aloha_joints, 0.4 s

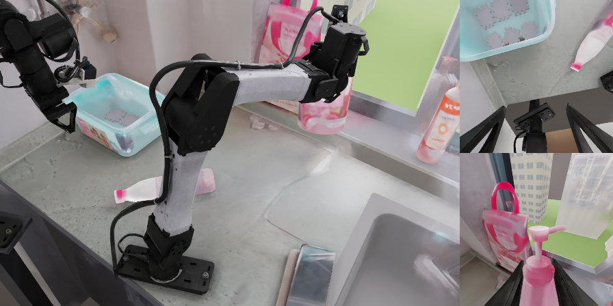R joints -42 106 86 5 -42 -12, 477 -498 279, 98 4 -18, 4 -100 3, 40. L joints -36 83 82 -83 1 0, 209 75 177, 9 -7 -99, -59 -81 1, 91. Camera -395 -467 762, 69 17 -70, 23 -97 0
[-0.637, 1.447, 1.428, -1.443, 0.013, -0.001, 0.99, -0.725, 1.853, 1.507, 0.085, -0.738, -0.208, 0.43]

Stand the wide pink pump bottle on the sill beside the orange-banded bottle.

[-0.637, 1.447, 1.428, -1.443, 0.013, -0.001, 0.99, -0.774, 2.197, 1.906, 0.184, -0.358, -0.027, 0.00]
